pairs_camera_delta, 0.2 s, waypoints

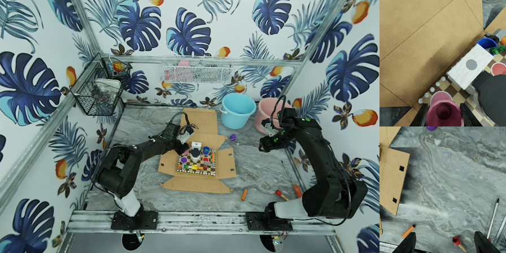R 380 103 777, -9 45 89, 97 -17 19, 69. L -25 108 900, 47 17 87, 64 61 -47, 37. Camera 854, 3 -64 -76

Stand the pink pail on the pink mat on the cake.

R: position x=+1 y=+0 z=+0 rotation rx=+0.0 ry=+0.2 rz=+0.0 grip=+1 | L: position x=-1 y=+11 z=+17 rotation rx=+0.0 ry=-0.2 rz=-0.4 grip=-5
